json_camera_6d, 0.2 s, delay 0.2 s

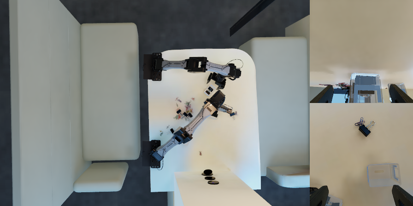R 429 28 1897, 48 14 86, -35 94 4, 92. L 408 -124 1983, -31 48 82, 86 51 3, 80. Camera 2005, 2 0 -100
{"right": {"position": [0.429, 0.028, 1.897], "rotation": [0.803, 0.324, -0.500, -0.351, 0.935, 0.042], "gripper": 0.092}, "left": {"position": [0.408, -0.124, 1.983], "rotation": [0.406, -0.716, 0.568, 0.861, 0.508, 0.025], "gripper": 0.080}}

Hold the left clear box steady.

{"right": {"position": [0.390, 0.066, 1.921], "rotation": [0.798, 0.232, -0.557, -0.287, 0.958, -0.013], "gripper": 0.092}, "left": {"position": [0.408, -0.124, 1.983], "rotation": [0.405, -0.715, 0.570, 0.862, 0.507, 0.025], "gripper": 0.081}}
